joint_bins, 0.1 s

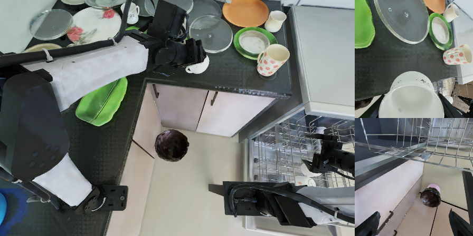R joints -67 110 41 -15 -25 28, 177 -491 -66, 44 6 -90, -90 8 -44, 91. L joints -30 112 82 -15 14 -35, 438 -44 127, 49 -55 -68, -17 -82 54, 69. Camera 54 -3 553, 36 2 -93, 2 -100 -1

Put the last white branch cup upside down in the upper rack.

142 119 118 135 116 139 254 129 120 107 152 136 108 179
